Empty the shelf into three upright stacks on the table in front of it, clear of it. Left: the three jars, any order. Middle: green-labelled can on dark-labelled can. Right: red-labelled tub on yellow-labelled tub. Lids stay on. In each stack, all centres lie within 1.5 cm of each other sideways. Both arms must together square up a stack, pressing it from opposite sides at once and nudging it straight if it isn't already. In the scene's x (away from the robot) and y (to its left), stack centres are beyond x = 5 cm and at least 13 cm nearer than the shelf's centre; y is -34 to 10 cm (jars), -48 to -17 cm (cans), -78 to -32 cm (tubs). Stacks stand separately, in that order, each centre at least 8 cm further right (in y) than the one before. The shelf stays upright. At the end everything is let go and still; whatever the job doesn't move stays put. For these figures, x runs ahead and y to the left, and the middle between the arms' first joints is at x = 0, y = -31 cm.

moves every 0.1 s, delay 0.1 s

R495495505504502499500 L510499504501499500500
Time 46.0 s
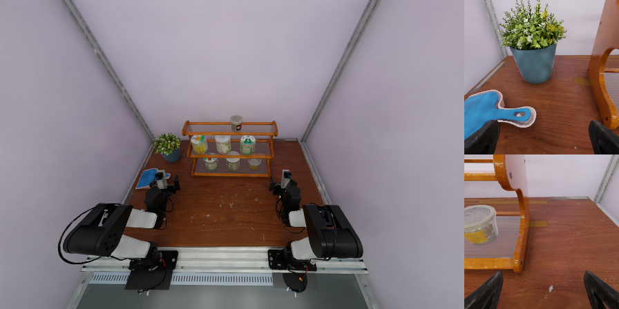C551 R571676356504530595600497497091 L416675357489518598599503511091

R490490510508504499500 L520498508502498500500
R484489512509505499500 L532499511502499500500
R481485513511505500500 L536495514504499499500
R486481512512505501500 L527492512505498498500
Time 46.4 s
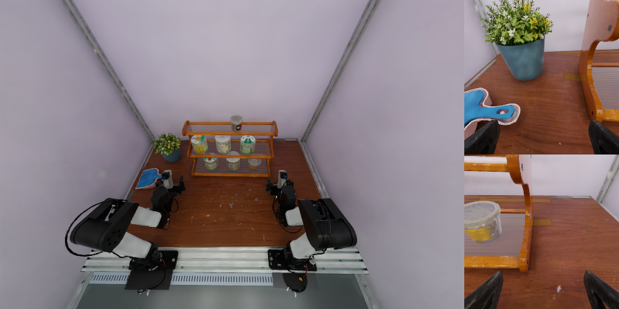C551 R565678357505529596600494496091 L427678358492521598600505507091

R486483511511505502500 L527493511504497498500
R483487510510504502500 L529495511503498498500
R478489511509503502500 L537497512502499498500
R485490509508503503500 L525500509
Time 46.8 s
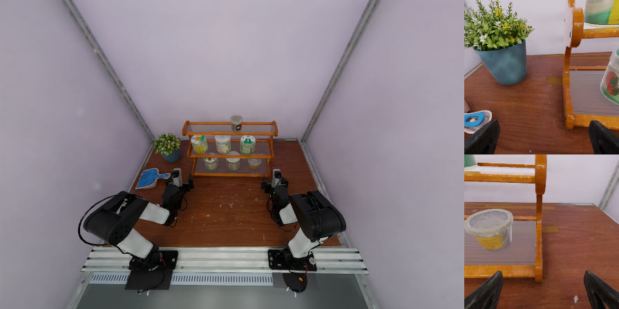C551 R558677359506523597600493495091 L438677362495518598600504505091

R484491508507502503500 L524502508501499498500
R481494508507502503500 L527503508500499499500
R473498509506500502500 L536503511500501498500
R481497507505500502500 L529500509
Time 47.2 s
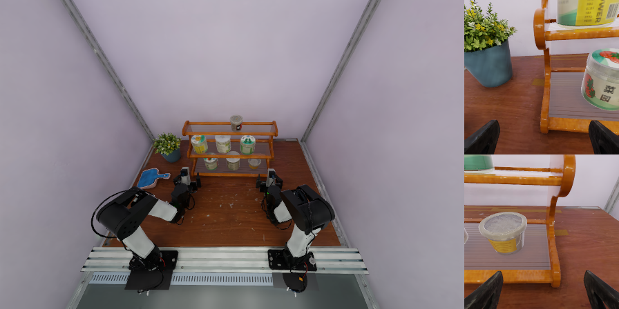C551 R551678361505521598600493496091 L449678364498518598600503502091

R483495507506501502500 L527501508501501498500
R483493507506501502500 L526503508500500499500
R478496508506500502500 L530503509500501499500
R480497506505500502500 L530501508
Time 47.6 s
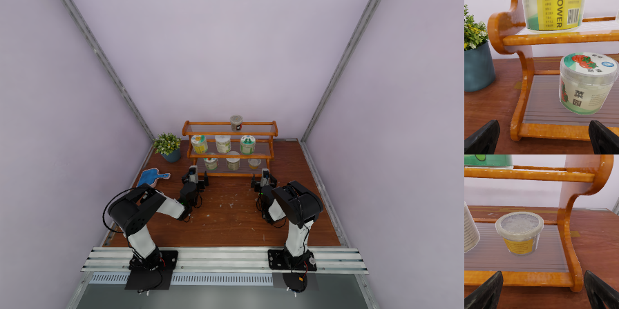C551 R545679362504518598600493498091 L459679366501517598600502498091

R489496505504501502500 L517501505500500499500
R491495504504502502500 L512502505
R492494504504502502500 L511503504500499499500
R490496503504501502500 L514502505
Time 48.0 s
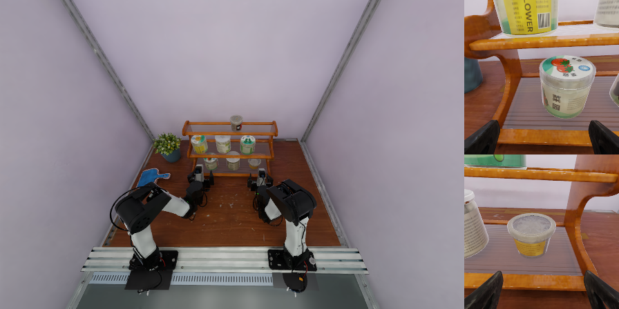C551 R542679363504516599600493497091 L464678368503517599600501497091

R491497503504501501500 L514502504500500499500
R493498503503501501500 L511501504
R493497503503501501500 L510501504500500499500
R493496502503501502500 L510501504
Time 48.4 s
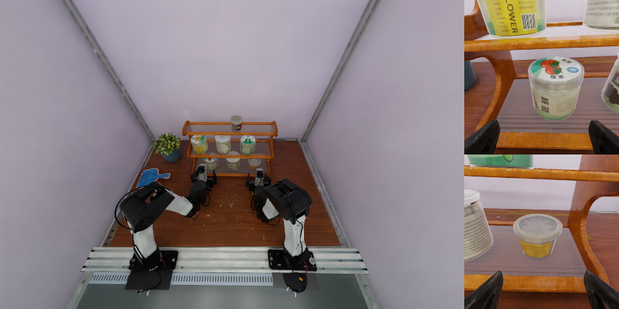C551 R539679364504515599600494497091 L468678369504516599600500496091

R492497502503501501500 L510502504
R494497502503500501500 L508502503
R496497502503500501500 L505502502
R498497502 L503502502
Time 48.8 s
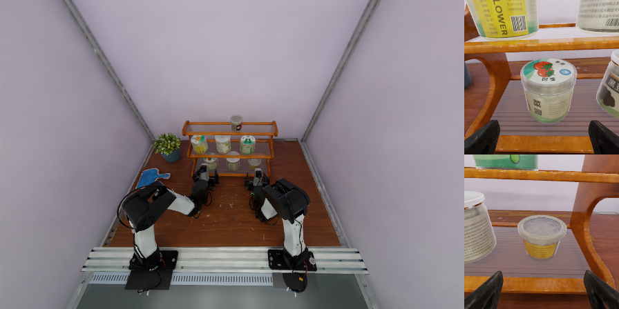C551 R538679364504514599600494497091 L470678369505516599600500495091

R497497501 L502502502
R498497501 L502501502
R498497502 L502501502
R498497501 L502502501
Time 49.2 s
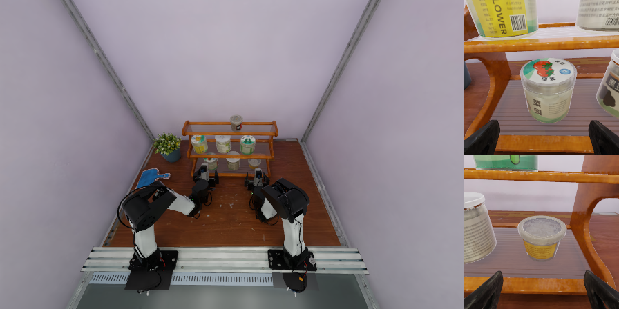C551 R538679364504514599600494497091 L470678369505516599600500495091

R498497501 L502501502
R498497501 L502501501
R498497501 L502501501
R498497501 L502501502
R498498501 L502501502
R498499501 L502501501
L502501501
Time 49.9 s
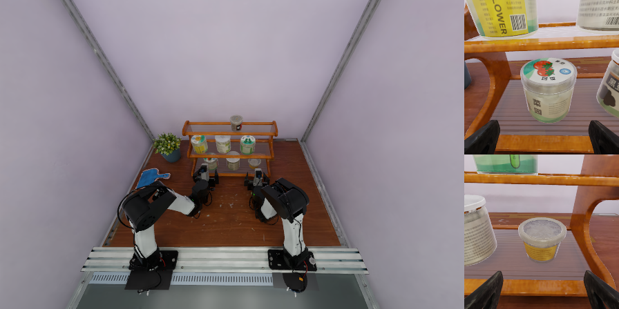C551 R538678364504512599600495497091 L470678369505516599600500495091

L502501502
L502501502
L502501502
L502501501
L502501501
L502501501
L502502501
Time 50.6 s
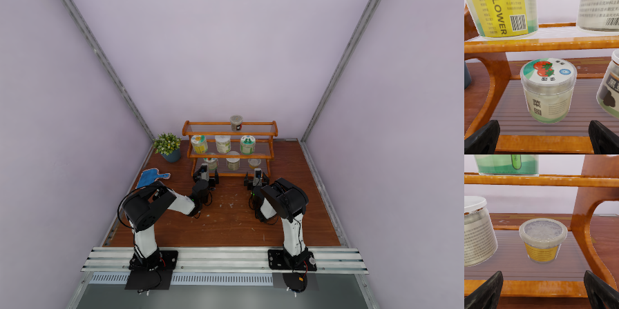C551 R537678364504512599600495497091 L470678369504516599600500496091

L502501501
L502501501
L502501501
L502501501
L501501501
R501497510496500500500 L502503516500500499500
R503493520493500500500 L503506530
R503493520492500500500 L504506529499501499500
R505498522494500501500 L500506528
R504510521494499500500 L501505524
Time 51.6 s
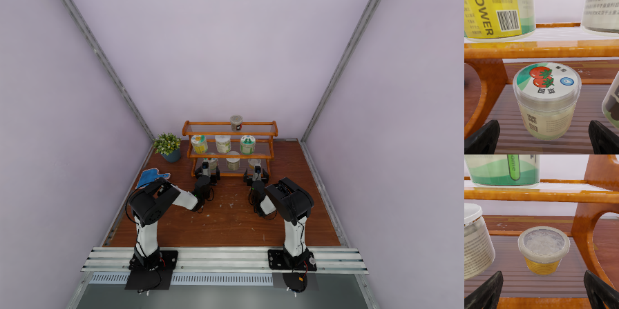C551 R537674370505514599600494496091 L471679377503516599600499497091

R503517522494499500500 L503504525
R503517516494499500500 L502505519
R500513513495499500500 L502506514
R500508512497499501500 L503505512
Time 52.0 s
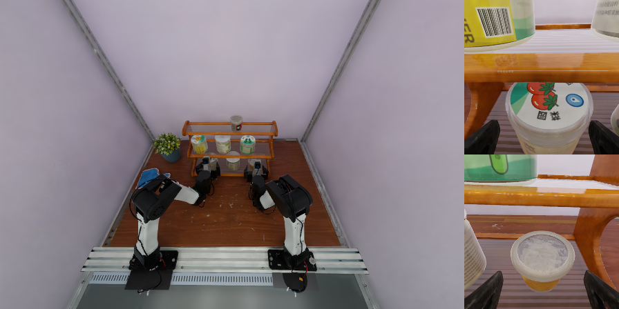C551 R538677376505516598600494496091 L471679383503516599600498497091

R499505513 L504504512
R501506512 L503504511
R501506510 L502503510
R501506510 L502504510
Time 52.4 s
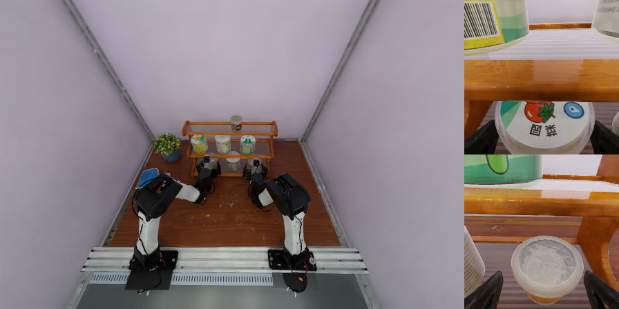C551 R537677380505516599600494496091 L472680386504516599600498496091

R501506510498499501500 L501504510
R502506508 L501503509
R502507505 L500503506
R502506503 L500503505
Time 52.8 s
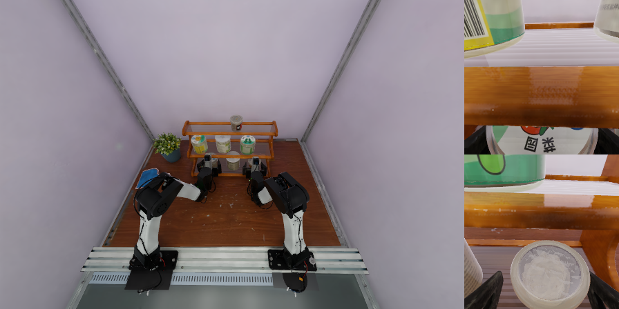C551 R536677382505516599600494496091 L473680388504516599600498496091

R502504502 L500503504
R502504502 L500503504
R502504502 L500503504
R502504502 L500502504
R503504502 L500502503
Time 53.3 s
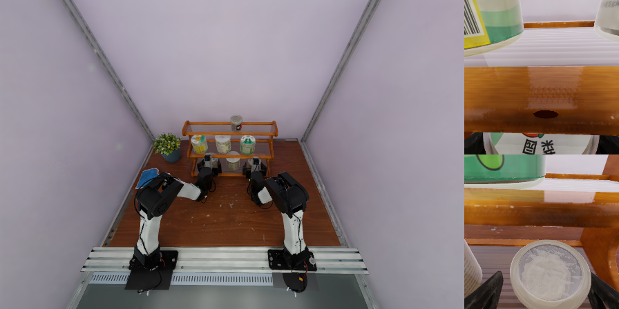C551 R536678382505516599600494496091 L473681388505517598600498496091

R503504502
R502504501
R501504501
R501503501
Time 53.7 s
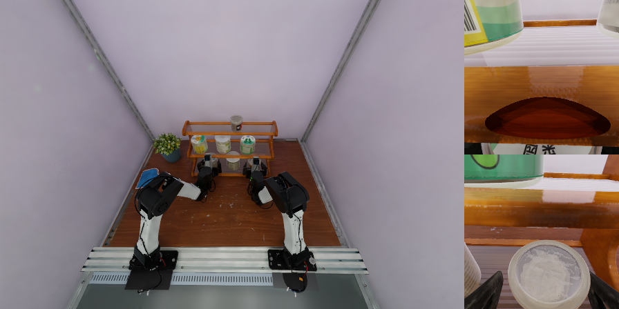C551 R537678383504516599600494496091 L473681389505517598600498495091

R501503501
R501503501
R501503501
R501503501
R501503501
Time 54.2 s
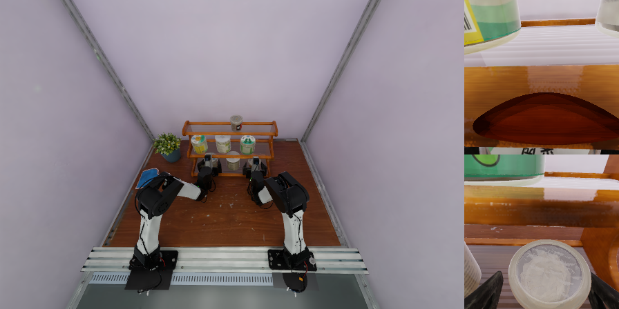C551 R537678383504517598600494497091 L473681389505517598600499495091

R502502500
hold
hold
hold
R501501500500500500479 L500500500500499500484
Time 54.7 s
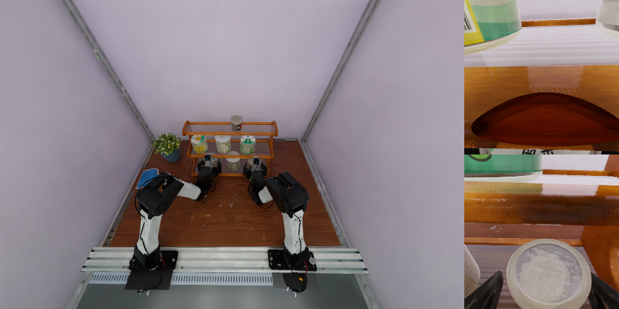C551 R537678383504518598600495497091 L473681389505517598600499495091

R501501500500500500479 L500500500500499500484
R500501499500500500489 L500500500500499500491
R500501499500500500494 L500500499500500500494
R500501499500500500494 L500500499500500500494
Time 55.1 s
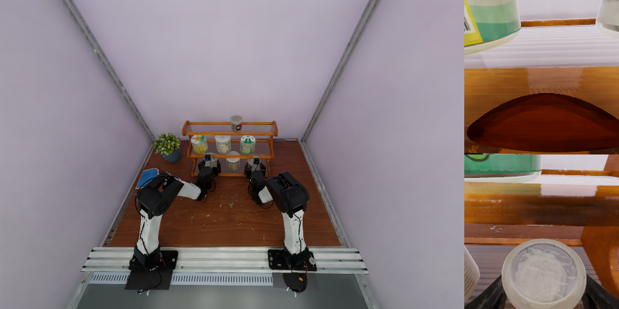C551 R537678383504518598600495497077 L473681389505517598600499495081

R500501499500500500494 L500500499500500500494
R500501499500500500504 L500500499500500500504
hold
R499481499502500501500 L501487499502500499500
R497462498504500502500 L502473499504500498500
R498462488504501502500 L503461499505500498500
R500464478506502502500 L503448499507500497500
R501476469505502502500 L501449485508499496500
R501486465503502501500 L498455471508498495500
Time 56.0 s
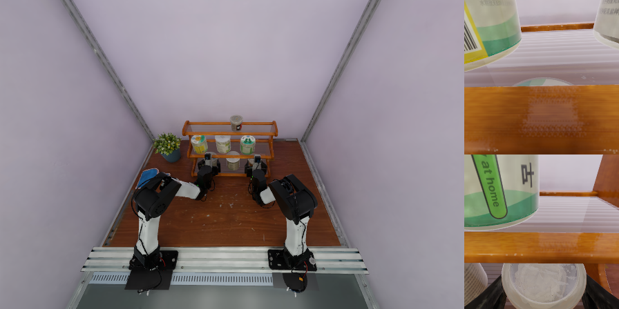C551 R537672378504517598600495497077 L473676388505517598600500495081

R501483477505502502500 L497468473506497496500
R503478477507503503500 L496479467505497496500
R504478473507504503500 L494481464506497496500
R504481472505503502500 L492481465506497495500
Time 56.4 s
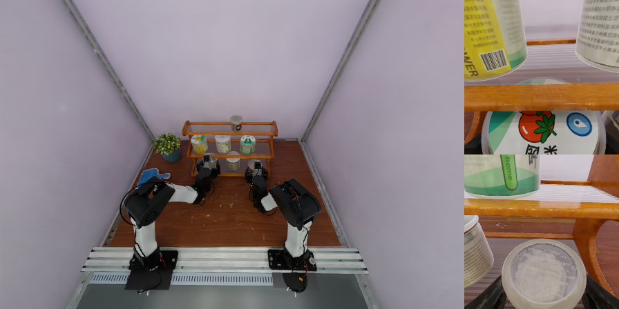C551 R538674370505519598600493496077 L472675378504518598600502495081

R504480470505504502500 L488475466508497493500
R506481469505505502500 L481471467509496492500
R506484471504505502500 L479473470508496492500
R505484474505504503500 L474473473508495492500
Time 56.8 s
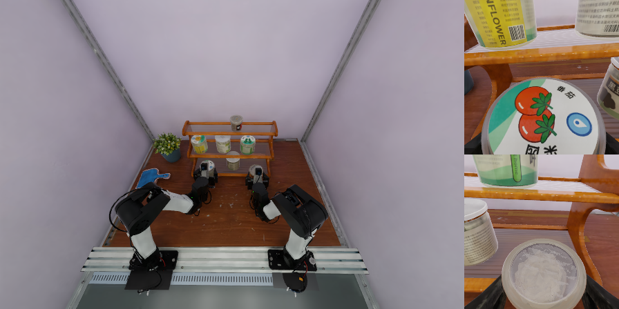C551 R538674360506520598600492495077 L468676367504519598600504496081

R505483477506504504500 L469474476509495491500
R504485476506504505500 L464477475508495491500
R504492477505504504500 L461483477508495492500
R504498479503504504500 L460487480507495492500
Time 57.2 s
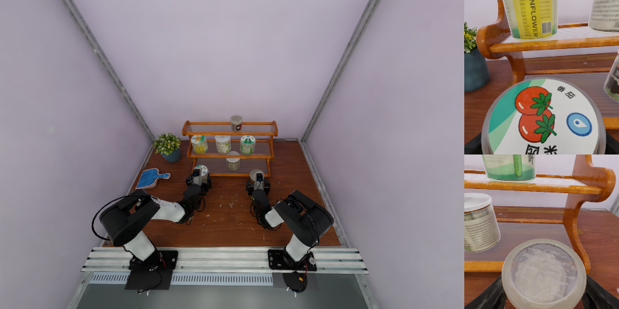C551 R538674353508520598600492494077 L459675359501518598600503498081

R505502481502504503500 L463490483507496493500
R505506483502504502500 L471497486506497494500
R505507486502504502500 L480499490506498494500
R505508489502503502500 L485500493506499495500
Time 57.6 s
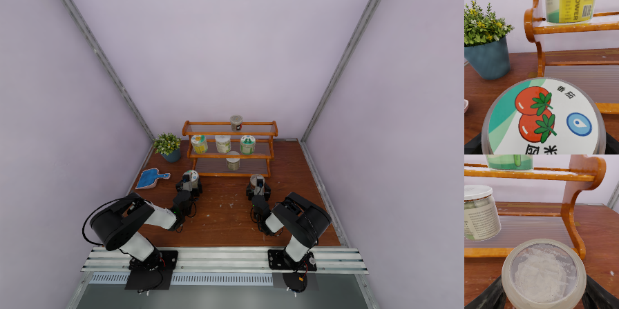C551 R539679347509522597599492493077 L448679354496519598600503504081

R505502492504503503500 L489501495505499495500
R504499494505503504500 L493500497506499495500
R502498496505503504500 L498497498507500494500
R501497497505502504500 L500497499507500494500
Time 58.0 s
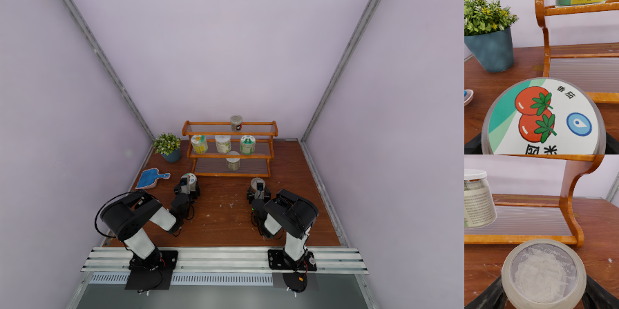C551 R540682346510523597599491492077 L445684353495520598600503504081

R501497497504502503500 L499494499507500494500
R502497497504502503500 L499493499507500494500
R501497499502501502500 L499495499505500496500
R500498502 L499498500503500497500
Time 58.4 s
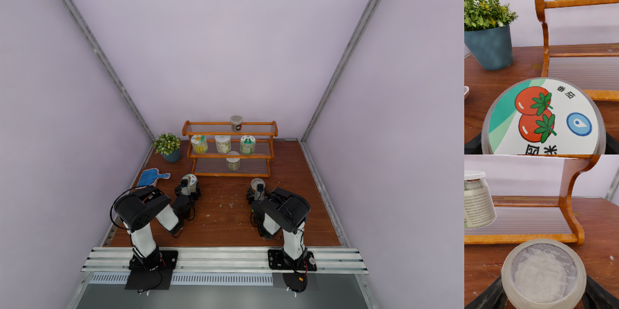C551 R540683345511521597599494490077 L446686353496518598600501504081

R500499503 L499500501501500498500
R500499503
R499498502
hold
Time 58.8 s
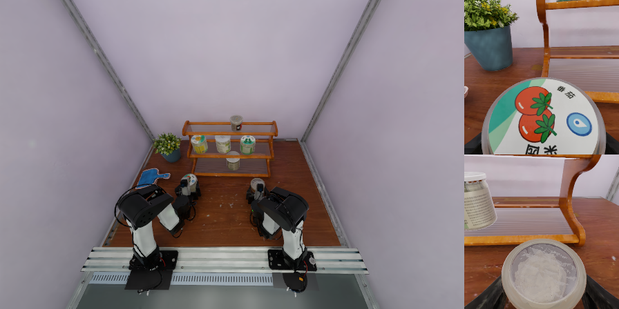C551 R539683346511520597599494490077 L445686353496517598600500504081

hold
hold
hold
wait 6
R500499500500500500515 L500499499500500500514
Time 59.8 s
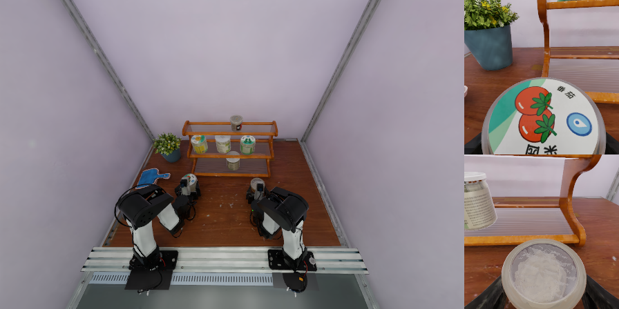C551 R539683346510521597599494490077 L445686354496517598600500504081

R500499500500500500515 L500499499500500500509
R500499500500500500510 L500499499500500500507
R500499500
hold
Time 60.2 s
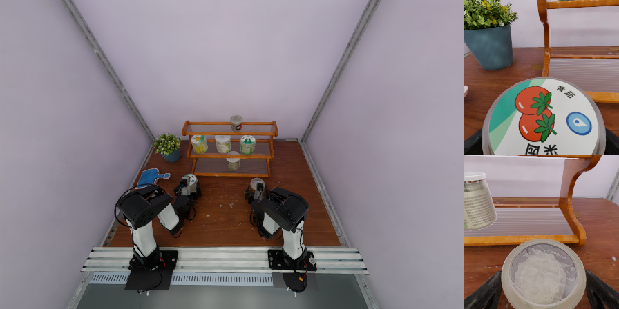C551 R539683346511521597599494490090 L445686353496517598600500504089

hold
R502498487500502498500 L498500486498499502500
R504497473500504497500 L495501472497497503500
R504497462499504495500 L495501462495496505500
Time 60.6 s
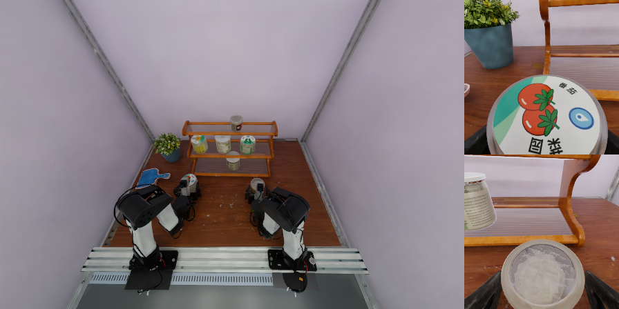C551 R539682344511520597599494490090 L444687350496519598600501504089

R504498459498504494500 L496500460495496506500
R497492470500505496500 L499490472495496505500
R490487479501505497500 L500483483496496504500
R483485492501505497500 L502476499496496503500
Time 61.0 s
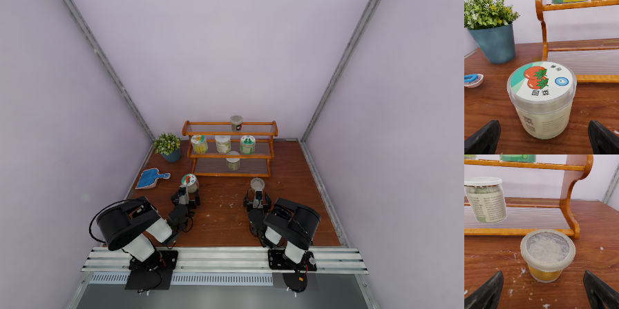C551 R536679334510519598599492492090 L447682340497520598600502503089

R478485501501504498500 L503477509495498503500
R481490505500503497500 L504484513494499504500
R480494511500501497500 L507488519494500505500
R478494517501499499500 L510489526493502505500
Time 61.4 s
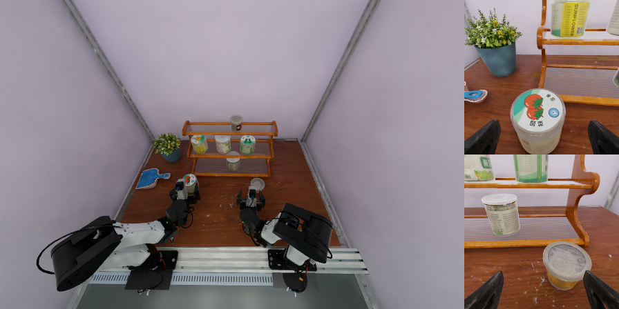C551 R527672335510516598599495490090 L448670343496518598600499505089

R473492523502498500500 L514485531495503504500
R471497527502496498500 L515481534496503503500
R472500529502495497500 L516482534497503504500
R472501530502494497500 L515481536497503504500
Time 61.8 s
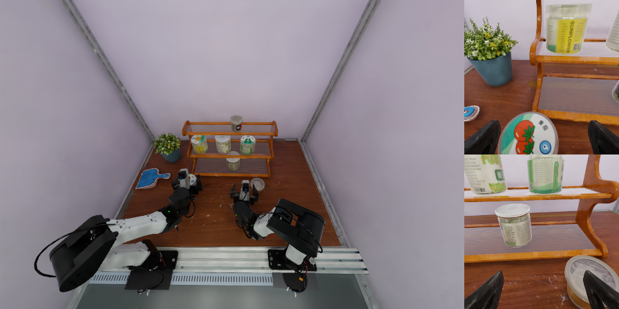C551 R518669343508513599600498492090 L452663354496520598600498504089

R478501522502495497500 L512486527498503504500
R480502524503495497500 L511485527498503503500
R482505526503495497500 L511484529499502503500
R483508530502496496500 L511481533499502503500
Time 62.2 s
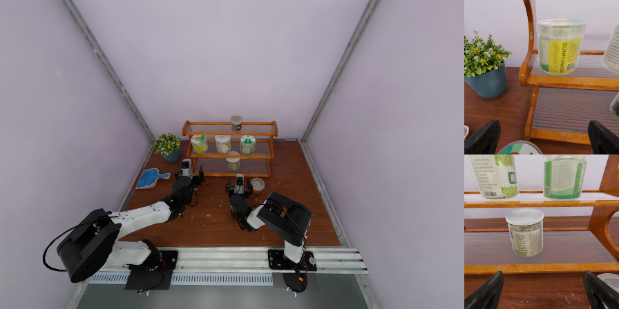C551 R513669352505511599600497495090 L454657363497520598600498503089

R484507525502496497500 L510481529500502503500
R486505520502495498500 L509485522500502503500
R488505515502495498500 L509488518500502502500
R491505513502495498500 L508490516499502502500
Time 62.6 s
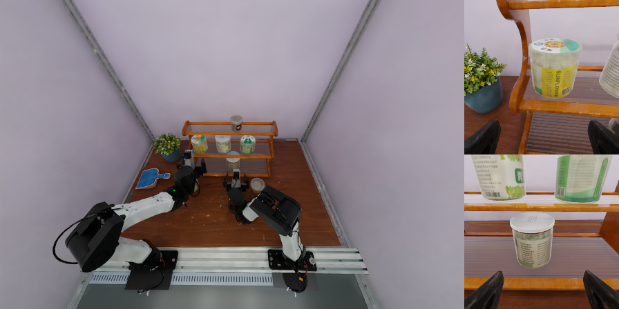C551 R509670359503509600600496498090 L457652370498518598600498502089

R491505510502496498500 L507490514
R492505509502496498500 L506491512500502502500
R492505507501497498500 L505492511
R493506507501497498500 L505493510
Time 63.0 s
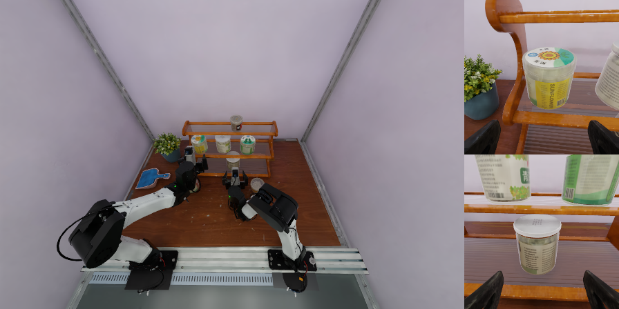C551 R508670362500508600600496501090 L458649373499518598600498501089

R494506507501498498500 L505492511
R494507507501498498500 L506491511
R496507505 L504494509
R497506503 L503497507
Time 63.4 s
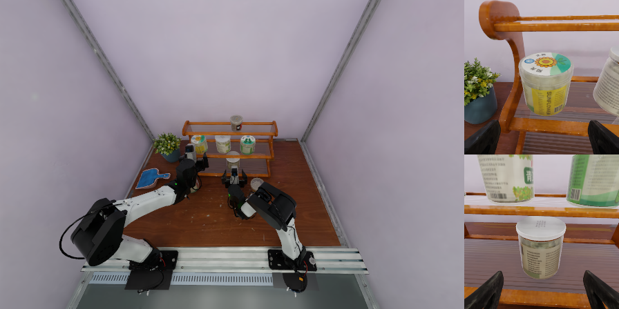C551 R506670364499507600600496502090 L459647375500517598600498501089

R497505501 L502498505
R497505501 L502498505
R497506501 L502497505
R497506501 L502496505
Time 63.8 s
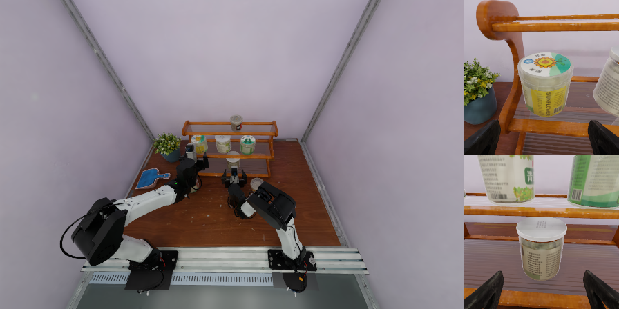C551 R506670364498507600600496502090 L459648375500518598600498501089

R498506501 L502496505
R498506501 L502496505
R498506501 L502496505
R498506501 L502496505
R498506501 L502497504
R498505501 L501499502
R499502500
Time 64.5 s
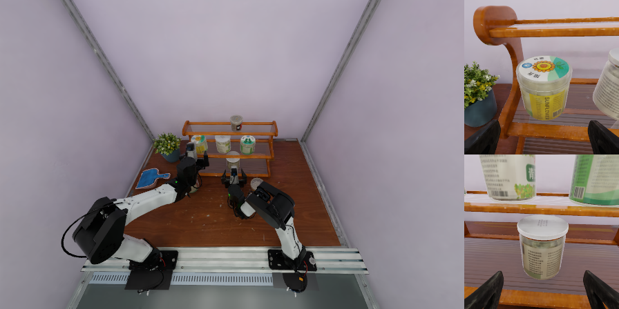C551 R506672364498507600600494503090 L459647376500518598600499500089

hold
hold
hold
hold
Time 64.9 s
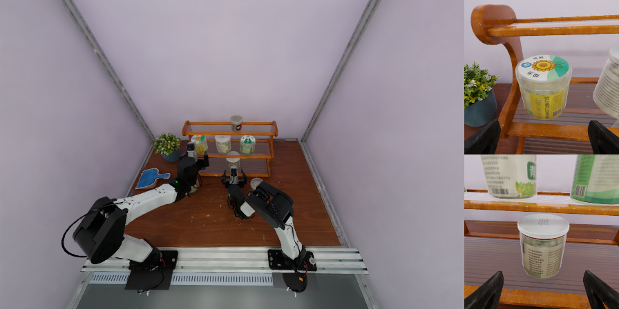C551 R506672364498507600600494503090 L459647376500518598600500500089

R498503514499499499500 L500499515502501499500
R497507528498498498500 L499498529504501498500
R498508526498499498500 L499498527504501498500
R498511525497499497500 L501497525503501498500
R497512522496498497500 L503494521503502498500
